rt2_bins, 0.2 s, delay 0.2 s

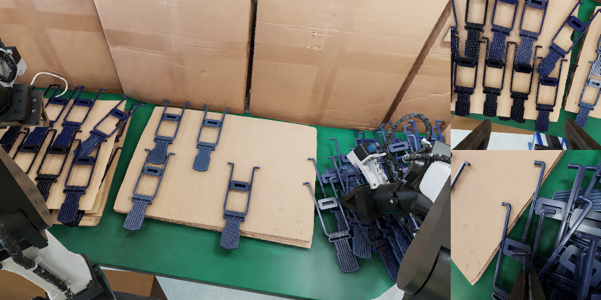R 291 -235 61, 31 52 -80, 55 -78 -30, 5. L 261 422 230, 32 7 -94, 23 -97 1, 76. Camera -111 -32 728, 59 10 -80, 16 -99 0

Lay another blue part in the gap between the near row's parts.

0 125 133 130 128 128 128 255 128 128 128 128 128 128 48
